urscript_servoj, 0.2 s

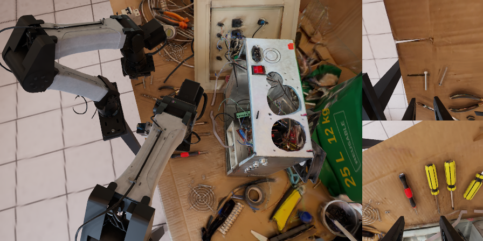R joints 52 100 76 -62 0 -105, 203 32 105, 5 6 -100, 39 92 7, 48. L joints 24 66 35 -59 -4 -61, 137 306 56, -2 7 -100, 100 -8 -3, 25. Camera 146 -170 817, 10 34 -94, 96 -28 0
servoj([0.9081, 1.7368, 1.3218, -1.0775, 0.0056, -1.8325]) # right
rq_move(127) # right
servoj([0.4150, 1.1465, 0.6114, -1.0239, -0.0770, -1.0719]) # left
rq_move(187) # left

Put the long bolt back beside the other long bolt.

rq_move(125) # right
servoj([0.4173, 1.1596, 0.5810, -0.9596, -0.0793, -1.0778]) # left
rq_move(186) # left
